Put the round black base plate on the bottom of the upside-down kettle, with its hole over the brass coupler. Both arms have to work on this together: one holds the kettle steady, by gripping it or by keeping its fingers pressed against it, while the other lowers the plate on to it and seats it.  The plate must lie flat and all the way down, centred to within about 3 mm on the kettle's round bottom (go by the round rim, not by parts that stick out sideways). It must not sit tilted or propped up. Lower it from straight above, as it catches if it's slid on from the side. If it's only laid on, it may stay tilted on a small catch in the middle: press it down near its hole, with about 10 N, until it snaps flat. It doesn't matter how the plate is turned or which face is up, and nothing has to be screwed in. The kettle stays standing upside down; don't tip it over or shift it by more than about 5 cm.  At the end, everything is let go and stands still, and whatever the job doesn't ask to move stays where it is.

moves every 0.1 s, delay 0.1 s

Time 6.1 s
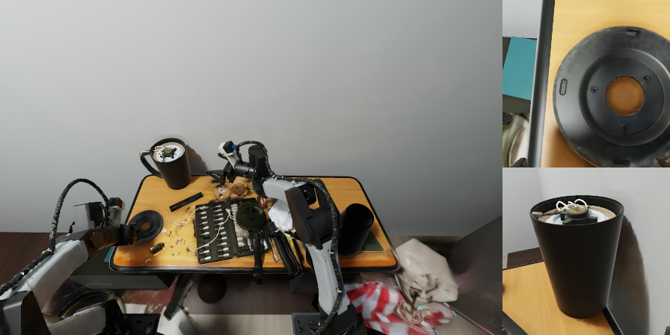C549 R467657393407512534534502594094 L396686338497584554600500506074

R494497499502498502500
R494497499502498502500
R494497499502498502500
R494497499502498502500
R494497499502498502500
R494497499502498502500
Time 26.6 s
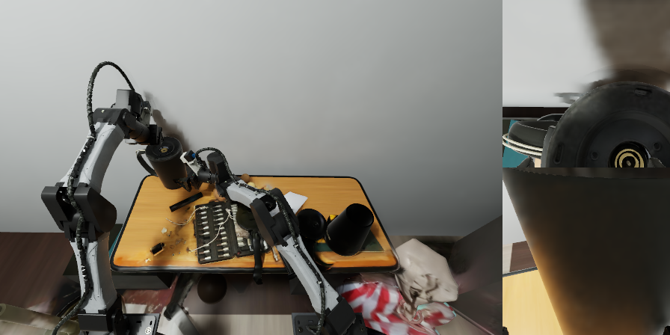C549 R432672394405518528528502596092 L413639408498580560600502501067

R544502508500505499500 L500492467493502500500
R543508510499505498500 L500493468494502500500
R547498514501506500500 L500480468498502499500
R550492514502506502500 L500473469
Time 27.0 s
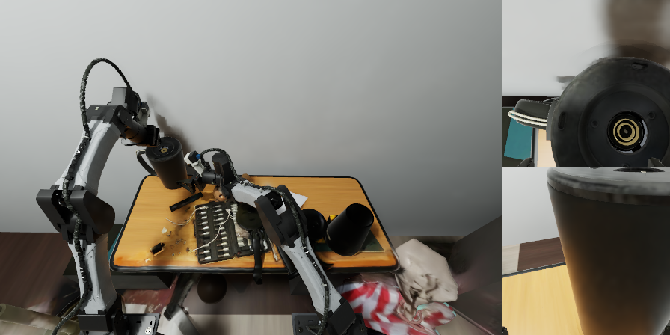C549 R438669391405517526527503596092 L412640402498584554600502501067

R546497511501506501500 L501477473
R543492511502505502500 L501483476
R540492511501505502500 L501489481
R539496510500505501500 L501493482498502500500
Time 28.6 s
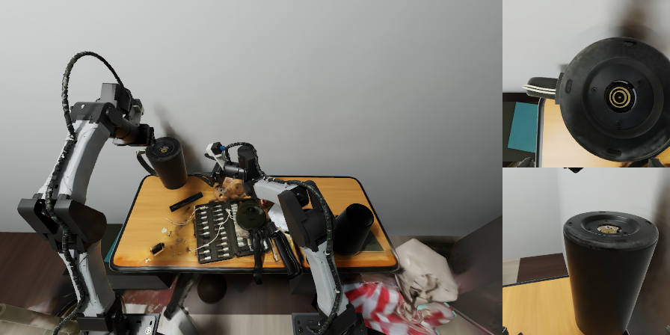C549 R456652387404507526526498597092 L412633395498584554600502501067

R521518517496507498500 L501493491
R520520517495507498500 L501493491
R520520517495507498500 L501493491
R520520517495507498500 L501493491
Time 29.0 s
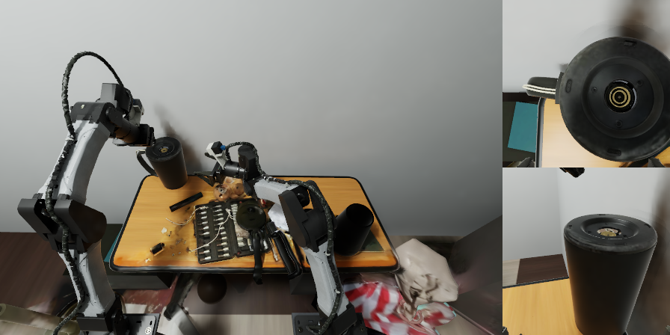C549 R457652387404507526526498597092 L412632394498584554600502501067

R520520517495507498500 L501494492
R520520518495507498500 L501497495
R520520518496507498500 L501501497
R520520517496507498500 L501502498
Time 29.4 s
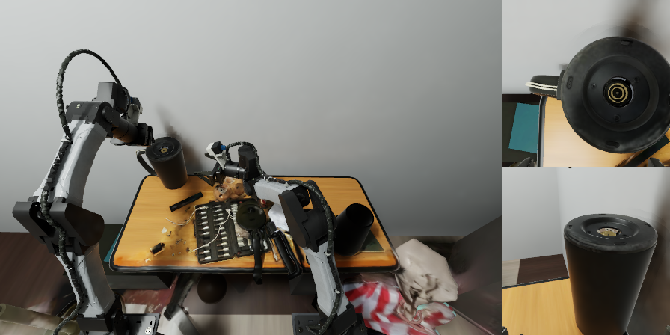C549 R457652387404507526526499597092 L412630393498583555600502500067

R520520517496507498500 L501502498
R520520517495507497500 L501502498
R520520518495507497500 L501501498
R520520518495507497500 L501501498
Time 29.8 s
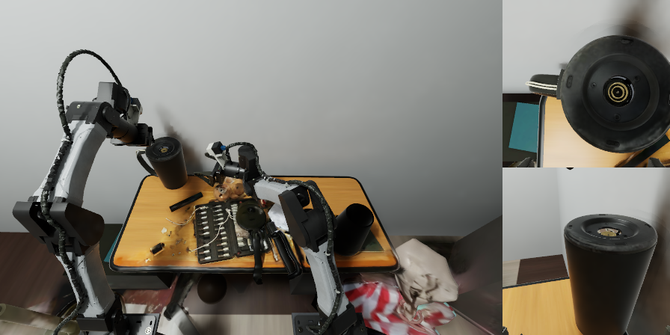C549 R457652387404507526526498597092 L412631393498583555600502500067

R520520518495507497500 L501501498
R520520518495507497500 L501501498
R520520518495507497500 L501501498
R517519516496506498500 L501501498
R511518510496504498500 L501501498
R503516504497502498500 L501501498
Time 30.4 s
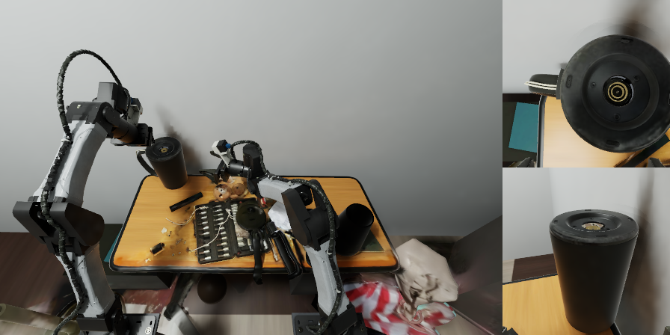C549 R461652391405507529530499596092 L412631393498584555600502500067

R501516502497502498500
R500515502497501498500
R500515502497501498500
R499513502498501499500
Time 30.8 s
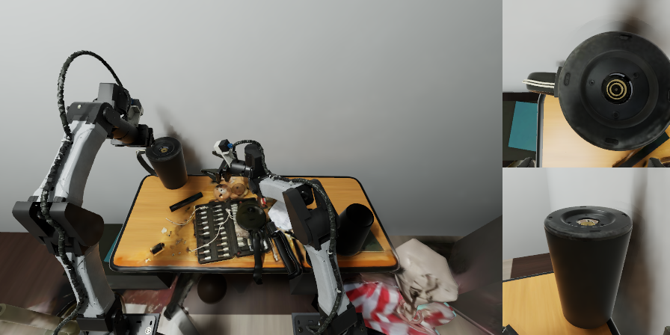C549 R462653391405508530530500595092 L413631392499584554600502499067

R499513502
R499512503
R499512503
R500513503
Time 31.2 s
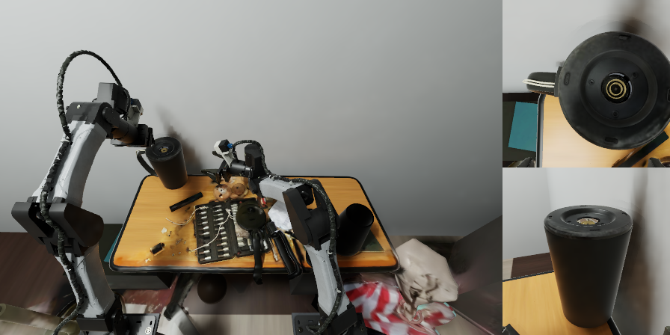C549 R462653391405508530530500595092 L413631392499584554600502499067

R500512503
R500512503
R499512503
R499512503
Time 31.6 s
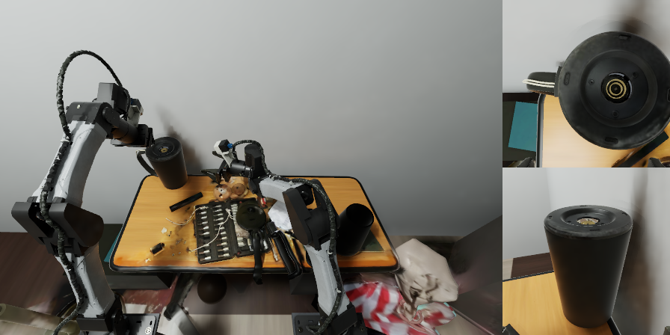C549 R462653391405508530530500595092 L413631392499584554600502499067

R499512503
R500512503
R500513503
R499512502
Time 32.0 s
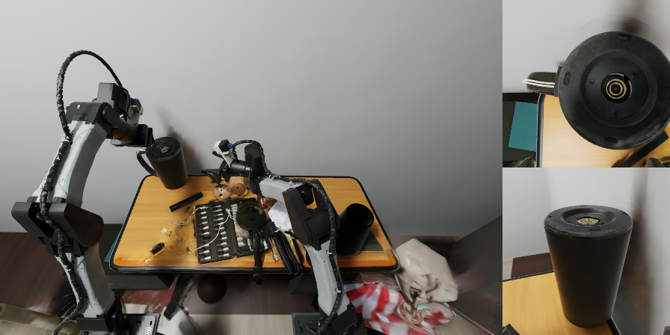C549 R462653391405508530530500595092 L413631392499584554600502499067

R499512502
R499512502
R499512502
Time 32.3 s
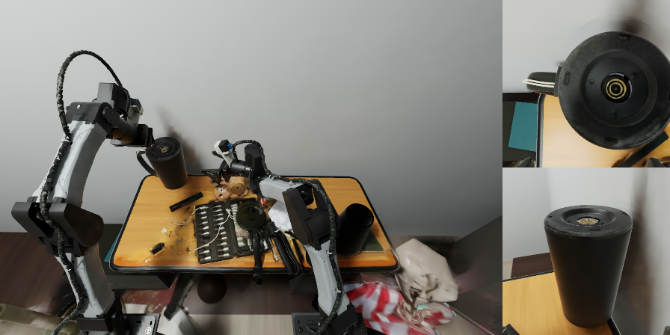C549 R462653391405508530530500595092 L413631392499584554600502499067

done
